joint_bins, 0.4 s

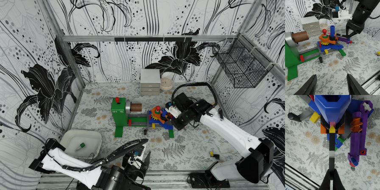R joints 34 82 75 -68 -2 -3, 248 -133 182, 22 17 -96, 61 -79 0, 7. L joints -110 65 58 -63 -65 -68, 75 56 259, 82 -44 -36, -47 -88 0, 50. Camera -125 60 884, 64 -1 -77, -1 -100 0

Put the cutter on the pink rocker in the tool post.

128 131 130 129 128 128 0 128 128 128 128 128 128 133
